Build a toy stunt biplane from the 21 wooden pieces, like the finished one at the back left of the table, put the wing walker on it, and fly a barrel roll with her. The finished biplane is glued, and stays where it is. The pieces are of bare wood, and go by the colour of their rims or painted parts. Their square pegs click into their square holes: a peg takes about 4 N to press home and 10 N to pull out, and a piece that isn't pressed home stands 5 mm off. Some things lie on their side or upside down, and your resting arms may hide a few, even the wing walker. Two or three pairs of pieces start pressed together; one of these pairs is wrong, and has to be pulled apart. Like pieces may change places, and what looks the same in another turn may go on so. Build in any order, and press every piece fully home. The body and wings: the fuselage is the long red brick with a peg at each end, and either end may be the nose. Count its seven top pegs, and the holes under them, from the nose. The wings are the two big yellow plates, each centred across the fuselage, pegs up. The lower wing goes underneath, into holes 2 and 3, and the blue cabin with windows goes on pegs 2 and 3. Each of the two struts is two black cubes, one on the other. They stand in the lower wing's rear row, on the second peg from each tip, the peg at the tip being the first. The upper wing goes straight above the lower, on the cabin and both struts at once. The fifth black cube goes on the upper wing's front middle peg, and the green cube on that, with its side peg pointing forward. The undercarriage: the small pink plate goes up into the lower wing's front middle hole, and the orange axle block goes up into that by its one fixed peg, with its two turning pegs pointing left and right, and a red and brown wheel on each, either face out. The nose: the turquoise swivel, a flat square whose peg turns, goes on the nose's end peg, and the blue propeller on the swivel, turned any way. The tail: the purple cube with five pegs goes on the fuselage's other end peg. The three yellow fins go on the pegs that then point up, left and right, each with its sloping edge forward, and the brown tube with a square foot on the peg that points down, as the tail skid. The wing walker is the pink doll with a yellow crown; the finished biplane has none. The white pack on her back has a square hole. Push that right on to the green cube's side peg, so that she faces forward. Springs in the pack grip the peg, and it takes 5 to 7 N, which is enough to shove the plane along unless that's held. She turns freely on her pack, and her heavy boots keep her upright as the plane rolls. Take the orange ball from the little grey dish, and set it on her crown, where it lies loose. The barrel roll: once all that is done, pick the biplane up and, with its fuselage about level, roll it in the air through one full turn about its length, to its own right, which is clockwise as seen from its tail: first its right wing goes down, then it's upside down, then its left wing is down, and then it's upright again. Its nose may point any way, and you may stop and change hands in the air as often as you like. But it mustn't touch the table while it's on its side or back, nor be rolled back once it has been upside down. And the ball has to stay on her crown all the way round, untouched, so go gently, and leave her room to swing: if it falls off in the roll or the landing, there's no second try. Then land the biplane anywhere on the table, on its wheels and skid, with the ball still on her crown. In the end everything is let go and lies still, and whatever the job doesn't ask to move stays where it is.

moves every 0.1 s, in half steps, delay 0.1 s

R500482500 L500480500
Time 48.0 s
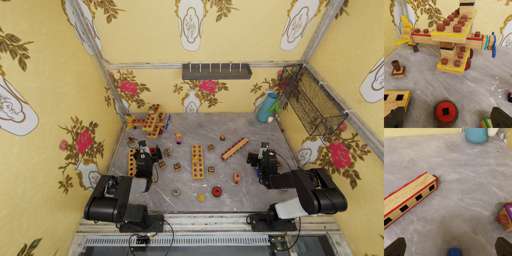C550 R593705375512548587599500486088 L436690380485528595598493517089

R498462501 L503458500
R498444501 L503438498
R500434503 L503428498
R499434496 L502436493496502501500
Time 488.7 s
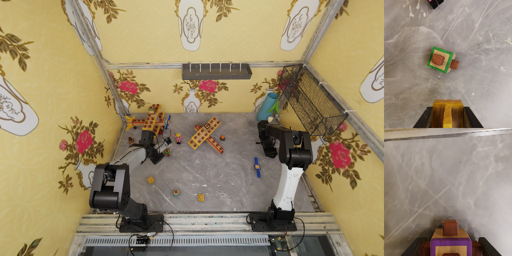C550 R622718382550587496492500400053 L454702375519588543562523425030

R500472500 L550412544533498507490
R500460500 L568402544538502506490
R502460499 L555408543537502501490
R484456492497494500490 L552406543539498497490
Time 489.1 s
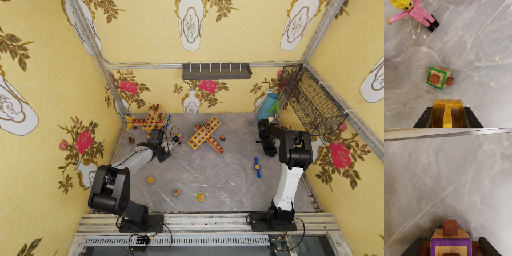C550 R621716385549587500492504400053 L463697376516586549557532425030

R466454486494490502490 L560406537539498497490
R454452483491486505490 L578400535543500497490
R461462483490486503490 L563406534538500493490
R448468480489482506490 L559408533538496490490
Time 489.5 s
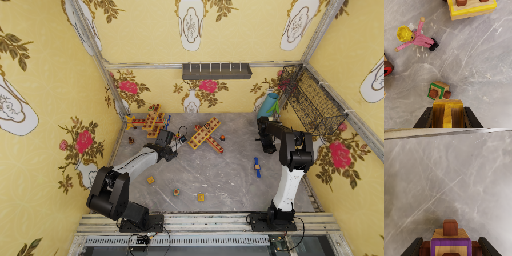C550 R616711387546589504497506400053 L473693376515581556554541426030

R437470476489480509490 L562408527540496489490
R421468474490474510490 L580406521543498487490
R436476471488480507490 L569412519537500486490
R439480464488480507490 L562416517538496483490
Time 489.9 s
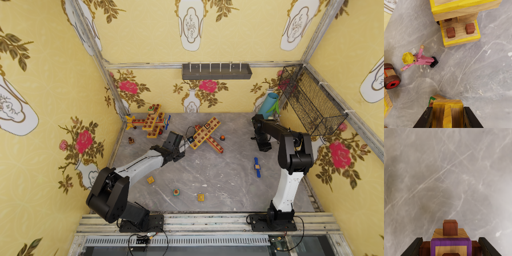C550 R606707388541591510506509401053 L481689376516576563553547429030

R438484460486478508490 L567418511538496480490
R425478457486474511490 L579416504541498478490
R439480462488478507490 L567426504534498478490
R438480460488478507490 L561428500534496476490
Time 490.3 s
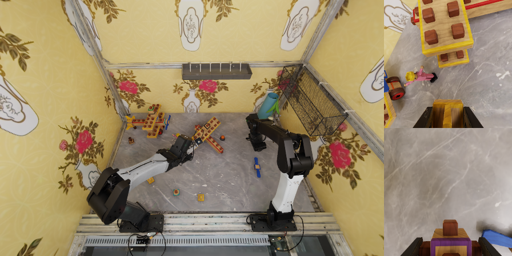C550 R593703387532593516518511402053 L493685373521568571552554434030

R438482454485478507490 L565428495535496473490
R428482447486474508490 L576430483535496470490
R444484452487478506490 L564432490532498472490
R446484448488478507490 L558432490531496468490
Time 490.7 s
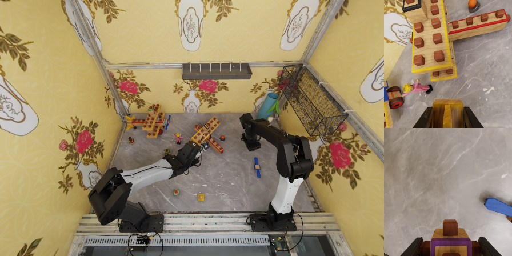C550 R581700385524595519529512405053 L502682368526559577554557438030

R445484447488478507490 L559438481530496466490
R434482440486474508490 L568442469530496464490
R448484447487478506490 L559442479525498467490
R448484444487478506490 L554446478524496463490
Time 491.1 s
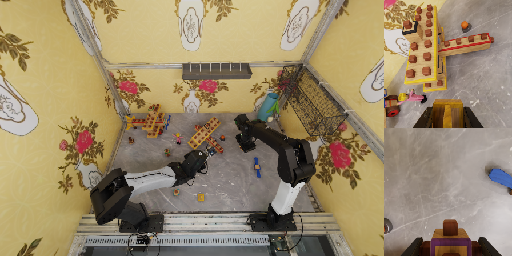C550 R570697381515596522539515409053 L511681361532550581557558442030

R450486440487476506490 L552452469523494461490
R441484432486472508490 L557460453523496459490
R454486439488478504490 L550458463519498462490
R456486438488478504490 L541452465518496458490
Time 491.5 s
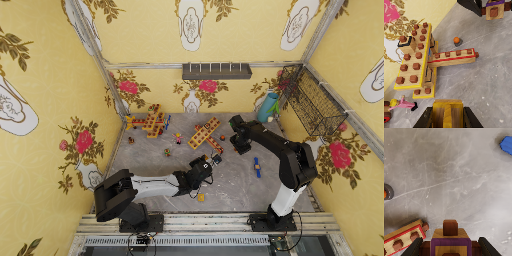C550 R560694376506597522548517414053 L518682353538541583561556444030

R457488432487476506490 L538450457517494454490
R446488423485470507490 L540454441517496451490
R461490434487476503490 L534458456513498459490
R465490433487476503490 L523456459511496456490
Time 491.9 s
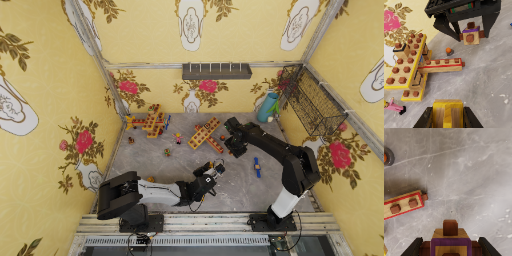C550 R551692370498598521556519419053 L522682345544532584566552446030

R466492428487476506490 L520452454509496450490
R454490416487472506490 L520458435509498447490
R450488407486468508490 L518464430506500447490
R452490408486466508490 L510462436502498445490
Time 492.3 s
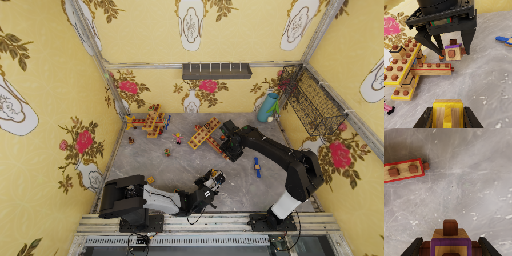C550 R541688361487597518566522428053 L524683333550522584572543445030

R459494410486468508490 L504458443499496444490
R467502414487470506490 L509460475500494452490
R474506421487474506490 L512464506500494462490
R482508432487478503490 L516468523499494470490
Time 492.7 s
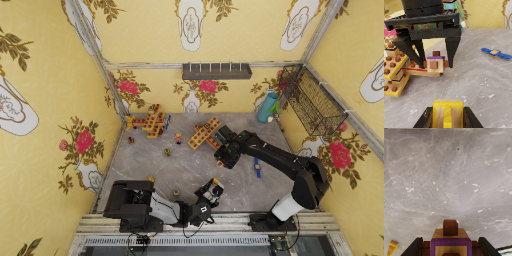C550 R533687350479597513574525437053 L525683325554515583576534445030

R487508444491482502490 L515470526500496474490
R490506455493484501490 L518470519501498479490
R498506466494488499490 L519470511501500482490
R502508473496492498490 L518468506499502483490
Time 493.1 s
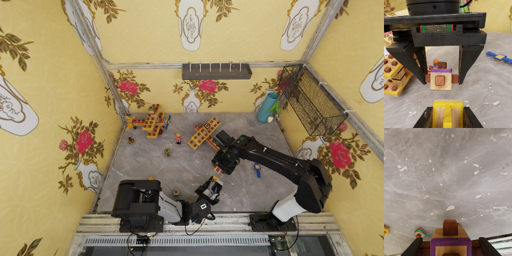C550 R529687344474596508578525443053 L525684329551513585580530447030

R504514476496492498490 L518466504500502484490
R505518473498492497490 L515466503500502484490
R503518475498492497490 L517466502500502484490
R501516476498492497490 L515468503500502484490
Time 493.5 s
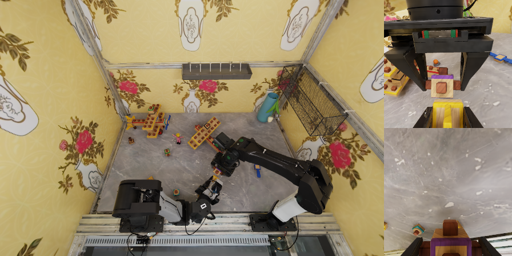C550 R528689341473596506579526445053 L525684329552512585580529447030

R503514478498492497490 L514470502502502486490
R506510482498494497490 L511474501501502489490
R509508485498496497490 L506484501499500493490
R510504487 L503492500
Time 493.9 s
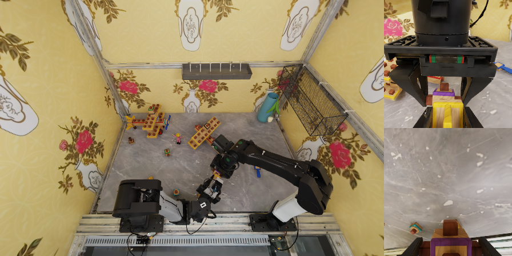C550 R527690340471596505580527446053 L526681330552509585581524447030

R511504489499496496490 L500496500
R513504487498496494490
R513506487498496494490
R513506487498498494490
